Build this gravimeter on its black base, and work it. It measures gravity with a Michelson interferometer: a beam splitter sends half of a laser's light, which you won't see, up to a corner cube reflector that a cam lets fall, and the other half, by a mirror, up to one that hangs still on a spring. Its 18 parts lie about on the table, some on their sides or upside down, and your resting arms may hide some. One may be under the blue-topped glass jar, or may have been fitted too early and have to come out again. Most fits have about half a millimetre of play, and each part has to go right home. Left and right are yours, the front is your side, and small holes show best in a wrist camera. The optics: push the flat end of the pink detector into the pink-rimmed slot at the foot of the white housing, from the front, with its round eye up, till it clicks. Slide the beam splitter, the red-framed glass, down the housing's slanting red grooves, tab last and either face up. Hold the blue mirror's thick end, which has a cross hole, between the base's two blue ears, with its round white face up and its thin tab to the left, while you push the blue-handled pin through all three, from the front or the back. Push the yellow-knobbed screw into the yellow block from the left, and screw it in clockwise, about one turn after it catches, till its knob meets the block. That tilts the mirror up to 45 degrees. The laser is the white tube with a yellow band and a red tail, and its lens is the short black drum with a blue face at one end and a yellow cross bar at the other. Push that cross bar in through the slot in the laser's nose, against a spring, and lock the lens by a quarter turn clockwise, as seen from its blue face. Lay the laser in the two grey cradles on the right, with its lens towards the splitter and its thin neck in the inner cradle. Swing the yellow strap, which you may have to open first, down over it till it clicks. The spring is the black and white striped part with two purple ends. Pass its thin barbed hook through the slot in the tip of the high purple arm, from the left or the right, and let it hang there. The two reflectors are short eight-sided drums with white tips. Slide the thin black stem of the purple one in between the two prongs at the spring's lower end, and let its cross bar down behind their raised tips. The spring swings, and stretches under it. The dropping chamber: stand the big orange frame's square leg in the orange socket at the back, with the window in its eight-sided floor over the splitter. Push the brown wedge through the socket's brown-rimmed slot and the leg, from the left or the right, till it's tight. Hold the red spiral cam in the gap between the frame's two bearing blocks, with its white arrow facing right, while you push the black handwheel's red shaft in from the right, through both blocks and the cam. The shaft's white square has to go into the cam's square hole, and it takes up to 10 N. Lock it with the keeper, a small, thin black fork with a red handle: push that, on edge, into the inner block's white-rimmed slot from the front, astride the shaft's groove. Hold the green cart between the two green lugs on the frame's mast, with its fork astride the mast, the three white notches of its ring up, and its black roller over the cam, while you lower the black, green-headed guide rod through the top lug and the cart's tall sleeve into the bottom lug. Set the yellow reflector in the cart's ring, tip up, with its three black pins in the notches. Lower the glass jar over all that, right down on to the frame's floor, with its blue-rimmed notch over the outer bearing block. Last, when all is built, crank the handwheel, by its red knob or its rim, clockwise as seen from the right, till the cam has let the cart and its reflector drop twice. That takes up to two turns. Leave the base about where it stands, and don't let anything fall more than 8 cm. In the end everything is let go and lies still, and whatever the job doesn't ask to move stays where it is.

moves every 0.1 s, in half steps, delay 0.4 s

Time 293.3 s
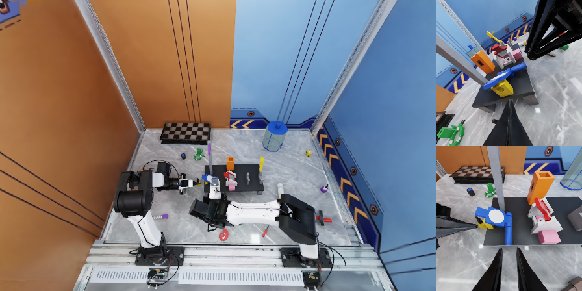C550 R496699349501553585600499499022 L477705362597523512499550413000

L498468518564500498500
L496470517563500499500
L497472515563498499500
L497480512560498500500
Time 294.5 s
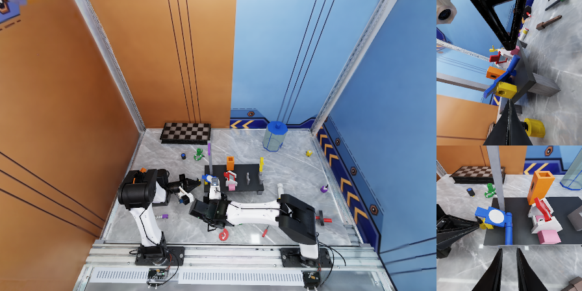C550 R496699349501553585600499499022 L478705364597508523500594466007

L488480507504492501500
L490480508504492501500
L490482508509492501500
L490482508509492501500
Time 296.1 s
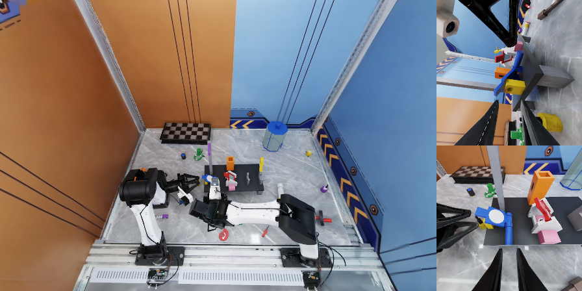C550 R496699349501553585600499499022 L476702366596504527500598482035

L500504500455502499500
L503510499450502500500
L505516496447504500500
L504514493447504500500
L506512492447504500500
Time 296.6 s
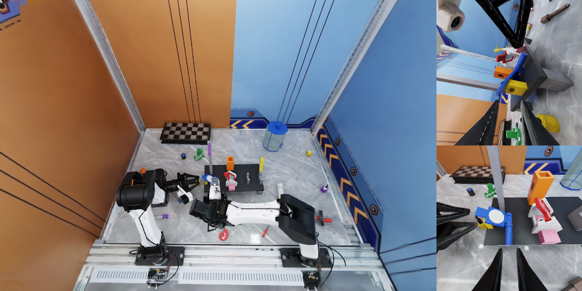C550 R496699349501553585600499499022 L476700365596507527501596472035

L505512489445502499500
L506510487446502497500
L505508489448504499500
L504504491448504499500
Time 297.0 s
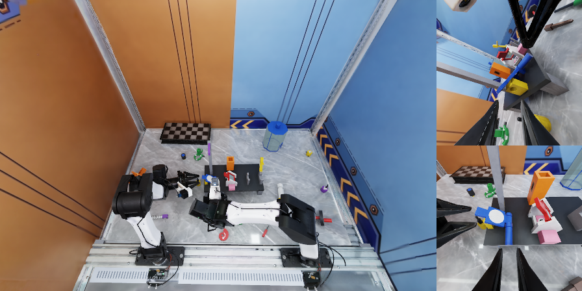C550 R496699349501553585600499499022 L476701366596513524501587451035

L504500491448504499500
L506504484446504497500
L507508483446504497500
L506508484445504496500
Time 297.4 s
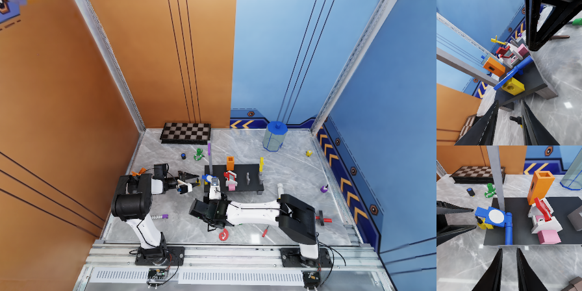C550 R496699349501553585600499499022 L476702366596518521501573431035

L506512484445504496500
L507512483442504497500
L507510483442502497500
L507508483443502495500
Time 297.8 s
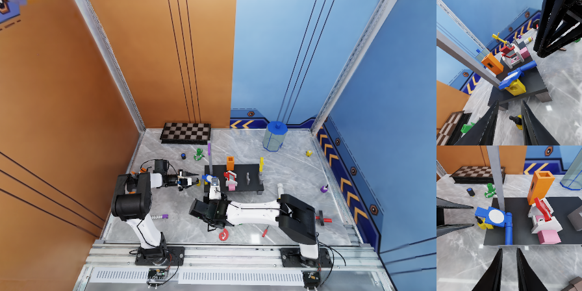C550 R496699349501553585600499499022 L476701367596523517501556417035

L507506483443504495500
L507506483440504496500
L507506483440504496500
L508504481443502495500
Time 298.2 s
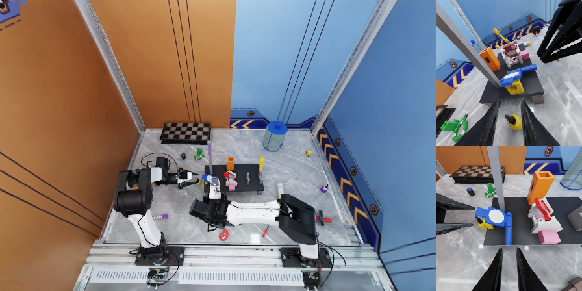C550 R496699349501553585600499499022 L475701367596526511501536407035

L509504480443502495500
L508502481443502495500
L508500484440502496500
L508500484438502495500
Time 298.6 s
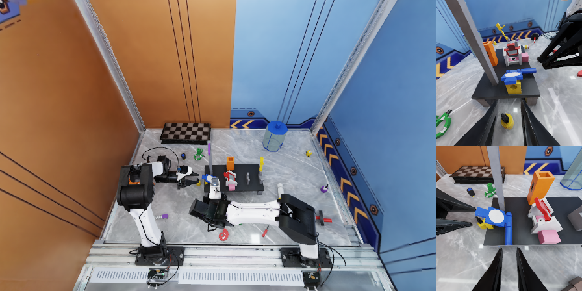C550 R496699349501553585600499499022 L475702367596527505501513401035

L510498482438502495500
L510498482438502495500
L510496482438502495500
L510496482437502496500
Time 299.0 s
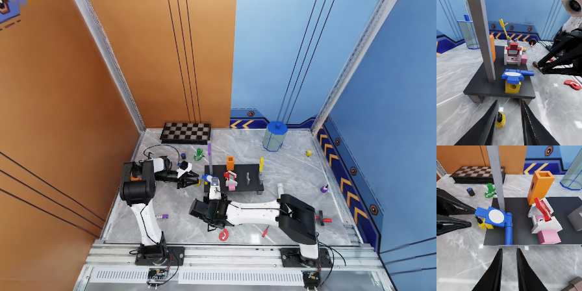C550 R496699349501553585600499499022 L475702366596527499502491400035

L510496482437502496500
L510496482437502496500
L510494482450502495500
L508494484463502497500
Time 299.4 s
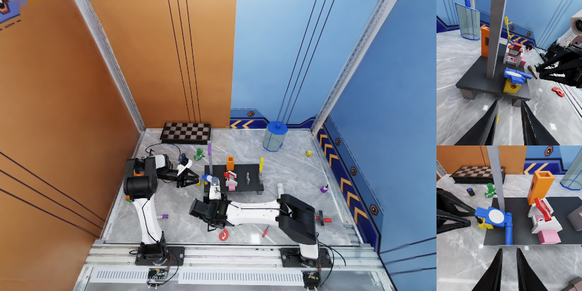C550 R496699349501553585600499499022 L475702366596526493502468405035

L510494485473502497500
L509494490481502497500
L508496491483502496500
L507496493485502497500
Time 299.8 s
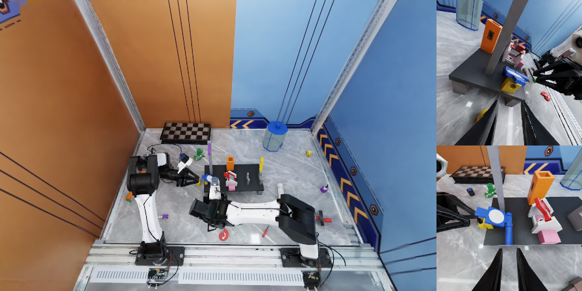C550 R496699349501553585600499499022 L475702365596523488501449414035

L507498493488502497500
L505496496492500497500
L502496497
L502496501
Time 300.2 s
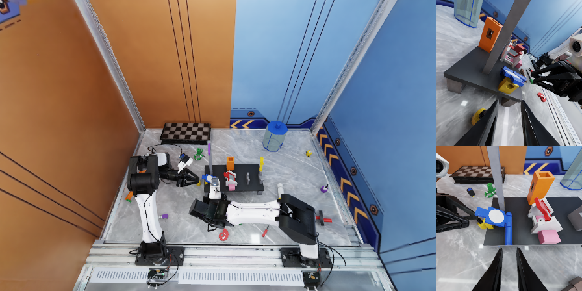C550 R496699349501553585600499499022 L476702365596523486501445417035

hold
hold
hold
L498498503501498498494
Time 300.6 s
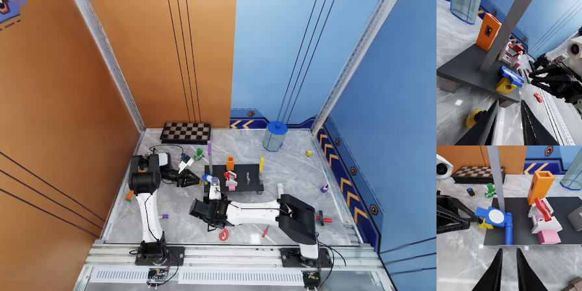C550 R496699349501553585600499499022 L476702364596521484500441419035

L493500503501498498494
L497500501501498498488
L503500499501500498488
L506498499508500498488
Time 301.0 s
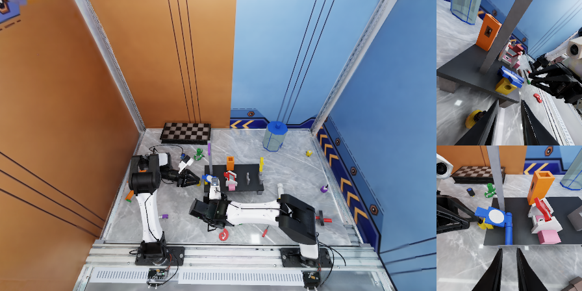C550 R496699349501553585600499499022 L476702364597521484500441420034

L503500499517500500489
L503500499532500500491
L503498499543500500493
L501490503553500500495
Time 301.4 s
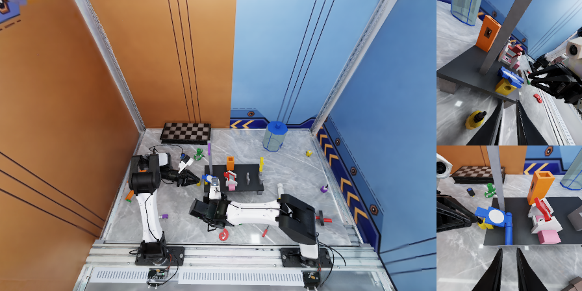C550 R496699349501553585600499499022 L476701364597520485500441419019

L500484507558500500500
L498486511560498500500
L498490511560498500500
L497492512560498500500
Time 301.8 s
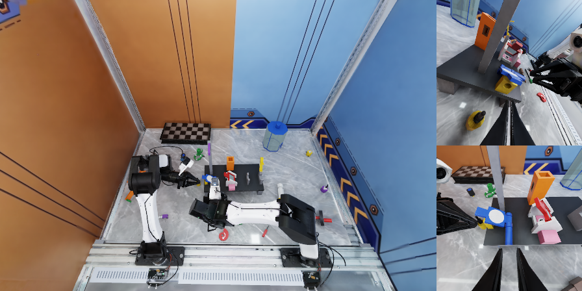C550 R496699349501553585600499499022 L477703363597521486499448415002

L497490515560498500500
L497488515560498500500
L497486515562498501500
L497486515563498499500
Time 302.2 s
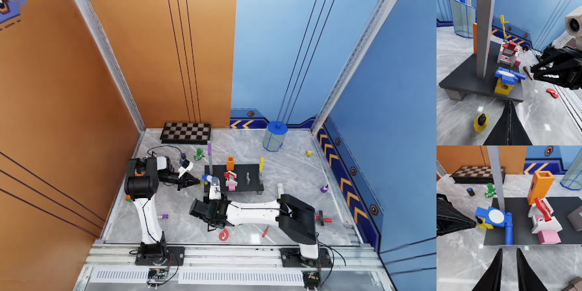C550 R496699349501553585600499499022 L477703362597524491499469405000

L497486515563498499500
L498486518563498499500
L498484518563498499500
L498482518564498498500
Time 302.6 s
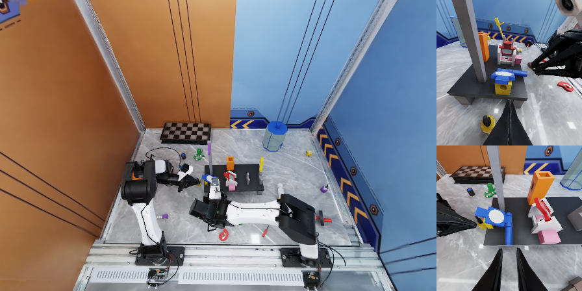C550 R496699349501553585600499499022 L477704362597526497499491400000

L498480518564498498500
L498480518564498498500
L498478521564498498500
L498478521563498499500
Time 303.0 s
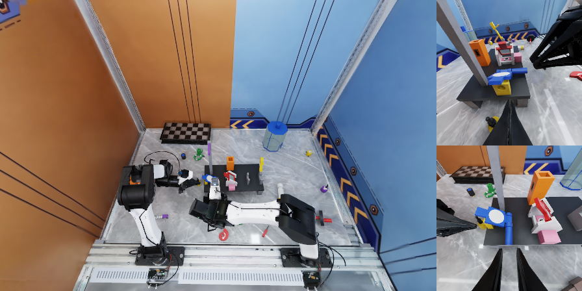C550 R496699349501553585600499499022 L477704362597526503499515401000

L498476521563498499500
L497474519563498499500
L497474519564498498500
L498472518564498498500
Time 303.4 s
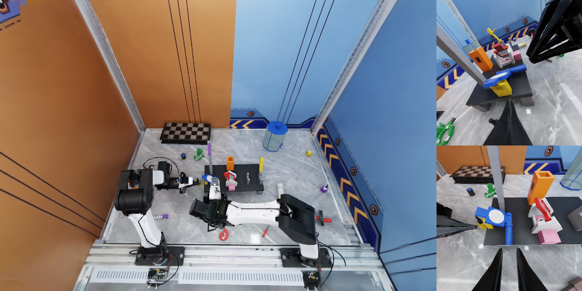C550 R496699349501553585600499499022 L477705362597524509499538408000

L498472518564498498500
L498468518566500499500
L497466519566500499500
L498468518566500499500
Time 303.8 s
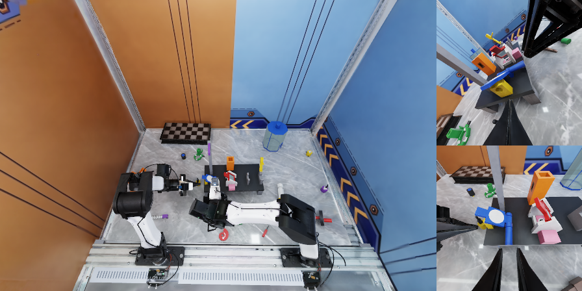C550 R496699349501553585600499499022 L477706362597521515500558419000

L498472513563498499500
L498478511560498500500
L497480512560498500500
L499476512563498499500
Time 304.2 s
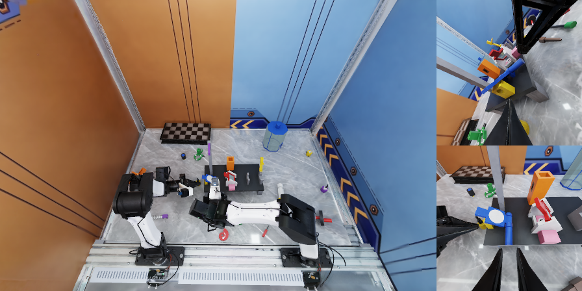C550 R496699349501553585600499499022 L478705363597517519500576435000

L502476508563500499500
L500472507563498499536
L500468507562498501536
L493468507543496500521
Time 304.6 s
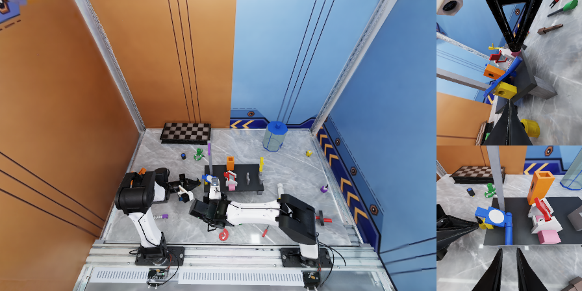C550 R496699349501553585600499499022 L478705363597511522500589455000

L489470509522494500500
L486474510509492501500
L490480508504492501500
L490478508507492500500
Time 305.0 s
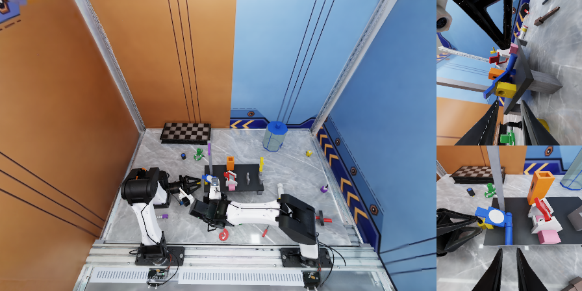C550 R496699349501553585600499499022 L478705364597506524500597476035

L490478508510494499500
L489480509510494499500
L489480509510492499500
L491482506509494501500
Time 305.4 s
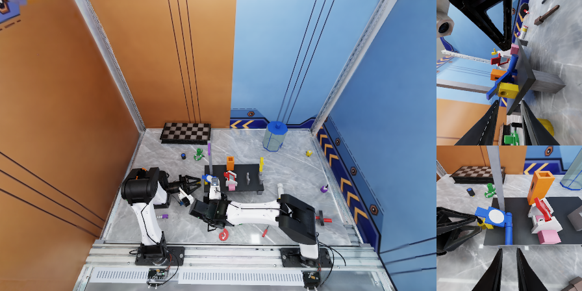C550 R496699349501553585600499499022 L478705364597505524500597478035

L495484504507496500500
L497490505506496502500
L498498506
L498502503
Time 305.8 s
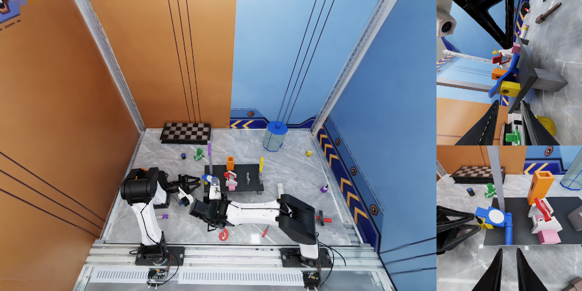C550 R496699349501553585600499499022 L477704365597505525501598479035

hold
hold
hold
hold
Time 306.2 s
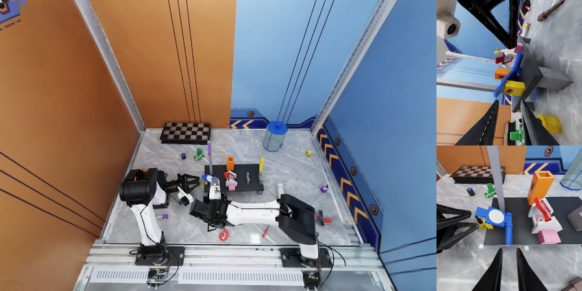C550 R496699349501553585600499499022 L477702365596504526501598482035

hold
hold
L500500500487500498500
L500500500472500498500
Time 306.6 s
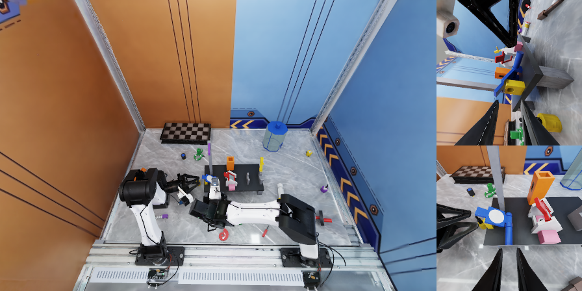C550 R496699349501553585600499499022 L476702365596504527500598482035

L500500500461500498500
L502502501455500499500
L503508502450502500500
L504512501447502500500
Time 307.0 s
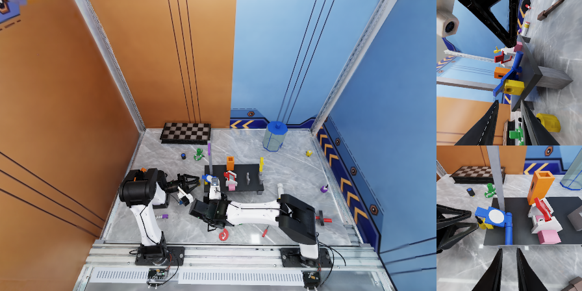C550 R496699349501553585600499499022 L476702365596505527500598480035

L505514496445504499500
L506514492443504498500
L506514492443504498500
L506510492446502497500
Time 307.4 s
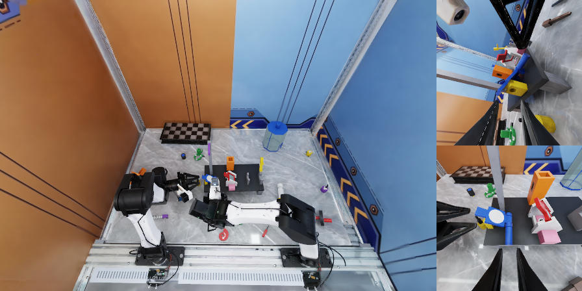C550 R496699349501553585600499499022 L476700365596510526501593462035

L506506492446502497500
L507504490446504497500
L507502493448504499500
L508500491449504497500
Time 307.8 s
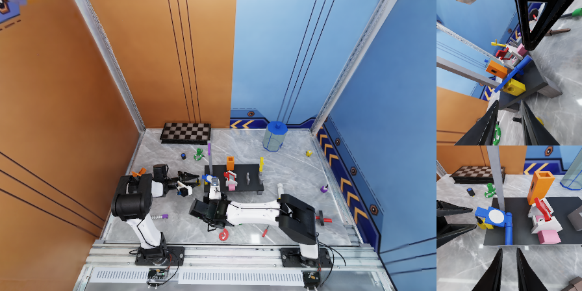C550 R496699349501553585600499499022 L476702366596516522501580441035

L506506487446504497500
L507508486445504496500
L508510488443504495500
L509514487442502497500
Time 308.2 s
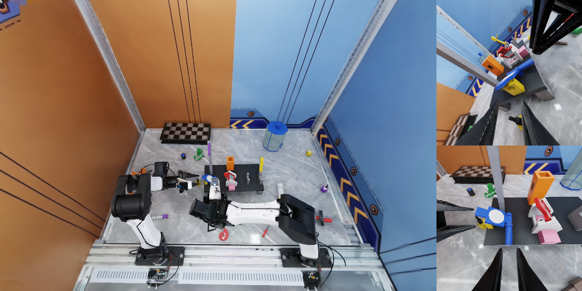C550 R496699349501553585600499499022 L476701366596521519501565424035

L507514486440502496500
L506510487442502497500
L507510490440502496500
L508508488440502496500
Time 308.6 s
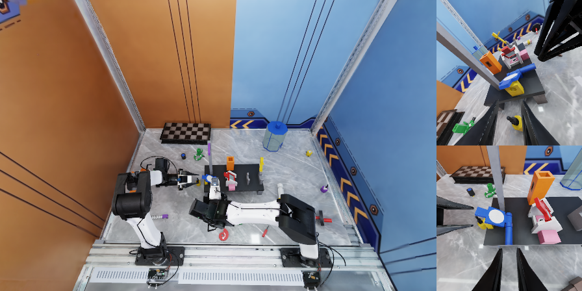C550 R496699349501553585600499499022 L476701366596524514501547412035

L509508487440502496500
L507508486440502496500
L509506487438502495500
L509506487438502495500
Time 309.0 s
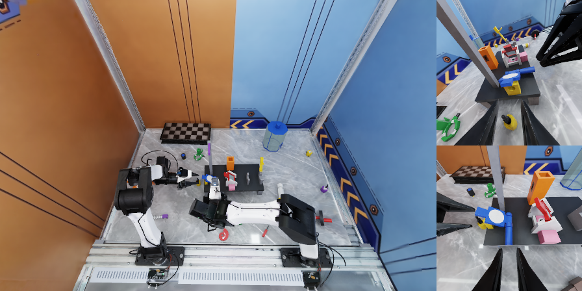C550 R496699349501553585600499499022 L476701366596527508501526403035

L507506486438502495500
L507504486438502495500
L507504486437500496500
L509502487440500496500
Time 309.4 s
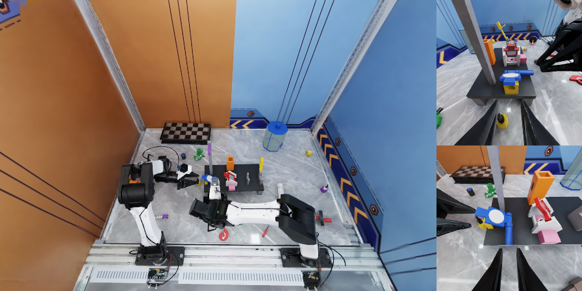C550 R496699349501553585600499499022 L475701366596528502501503400035

L509502487439500497500
L509502490437502496500
L508502488436502495500
L509502487436502495500
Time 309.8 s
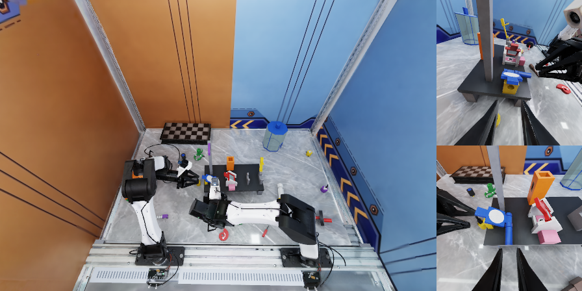C550 R496699349501553585600499499022 L475702365596527495501479402035

L510500485449500497500
L509498487465500498500
L508498491475500498500
L509500494481502497500
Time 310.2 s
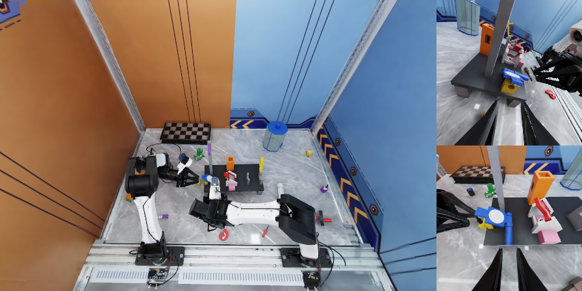C550 R496699349501553585600499499022 L475702365596524489501457410035

L509500494482502498500
L508502496485502497500
L509504494489500498500
L507502497492500497500
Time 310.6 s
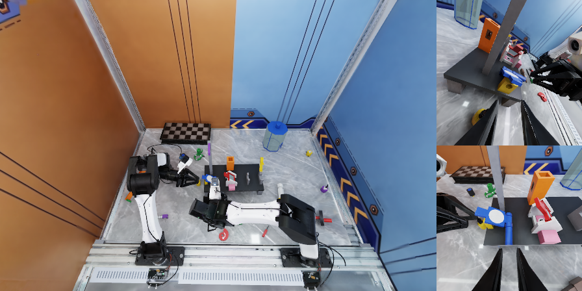C550 R496699349501553585600499499022 L475702364597523487501447415035

L504500501
hold
hold
L502496504
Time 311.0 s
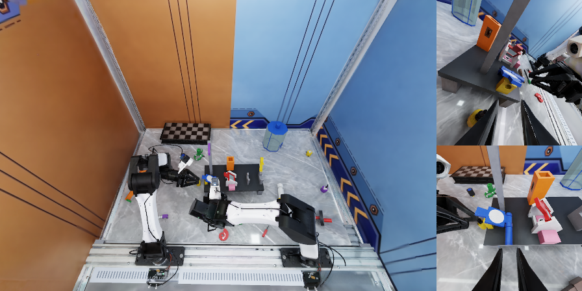C550 R496699349501553585600499499022 L476702364596522485500442418035

L499496504
L501498503
hold
hold
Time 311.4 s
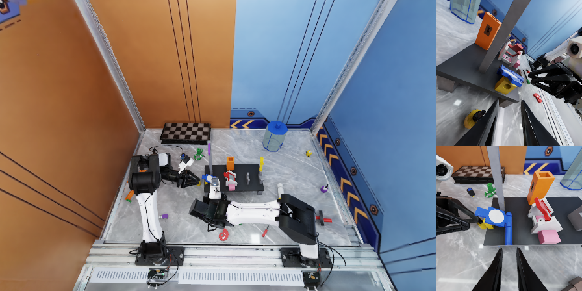C550 R496699349501553585600499499022 L476702363597521484500440420035

hold
L478496504
L458492508
L452492499504508508500
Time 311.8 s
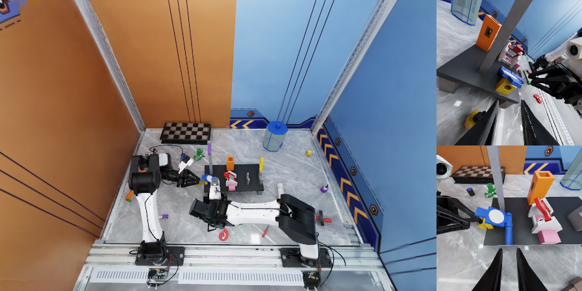C550 R496699349501553585600499499022 L476702363597520485500440420035

L450496485505514513500
L473494465515532527500
L492490451524544536500
L500476461541546547500
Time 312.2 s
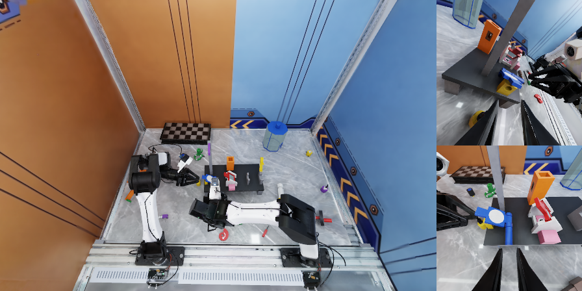C550 R496699349501553585600499499022 L474701365597520486500443418035

L504462476561546553500
L503452517580532556500
L499452548588514555500
L497446580589490543500
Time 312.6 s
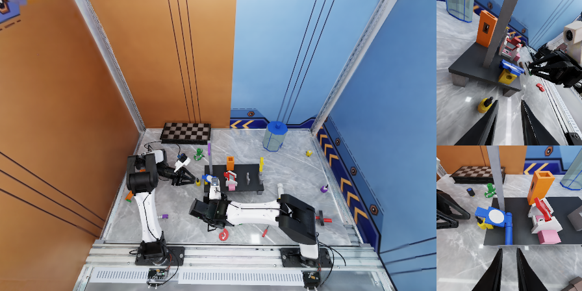C550 R496699349501553585600499499022 L471701363592531478495451413035

L497436601588472530500
L494426612580456513496
L493414621576448498500
L490400619571444478500
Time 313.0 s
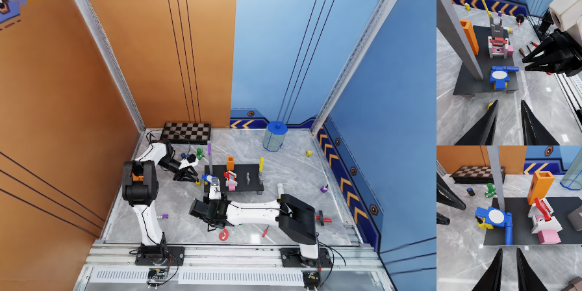C550 R496699349501553585600499499022 L474692364578559480486486402035

L488388615568444464500
L483388593561450452500
L479382575558456443500
L469396549552464441500
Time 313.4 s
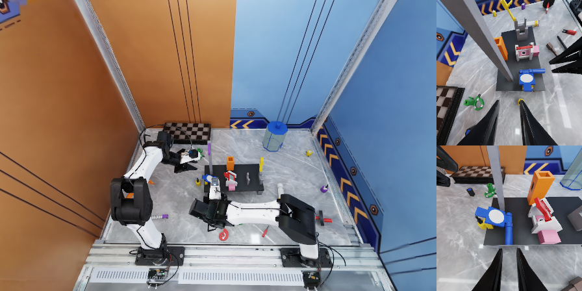C550 R496699349501553585600499499022 L474682375575564516503522402032

L467406528547472440500
L466432504541478443500
L466452487536480447500
L468490469524478454500
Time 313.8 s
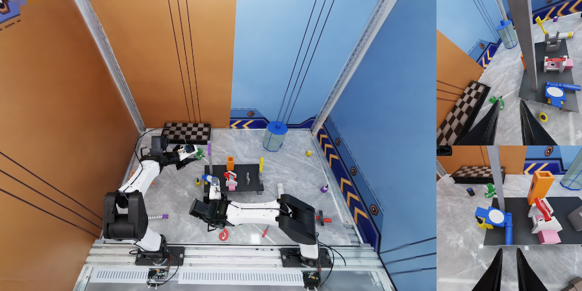C550 R496699349501553585600499499022 L473676384578544545530537412032

L467518459516476458500
L473550455505472467500
L474572456495470475500
L476574460490466486500
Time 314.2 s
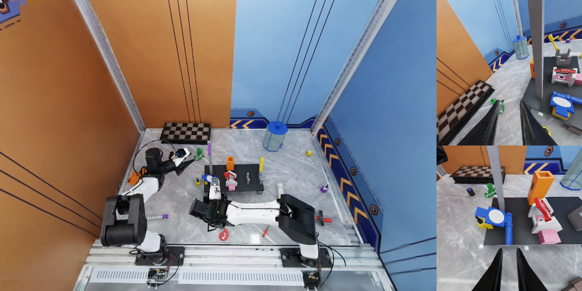C550 R496699349501553585600499499022 L470679383579521557550530419032

L477572465487466494500
L484560470488470499500
L489554473489476502500
L490520491501482503500
